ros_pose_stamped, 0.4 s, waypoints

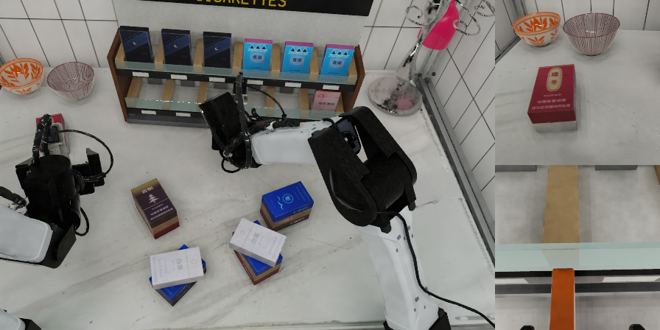R 497 -39 48, 79 -8 -61, -10 -100 1, 53. L 375 312 102, 92 28 -29, 26 -96 -10, 92. Camera -120 3 742, 59 -7 -80, -5 -100 5
right_pose: {position: {x: 0.4966, y: -0.0387, z: 0.0478}, orientation: {x: 0.896, y: -0.043, z: 0.442, w: 0.025}}
right_gripper: {position: 0.0531}
left_pose: {position: {x: 0.3745, y: 0.3118, z: 0.1018}, orientation: {x: -0.799, y: -0.078, z: -0.585, w: 0.118}}
left_gripper: {position: 0.0922}

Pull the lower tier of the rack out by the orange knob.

right_pose: {position: {x: 0.5008, y: -0.0351, z: 0.0497}, orientation: {x: 0.893, y: -0.040, z: 0.448, w: 0.017}}
right_gripper: {position: 0.0523}
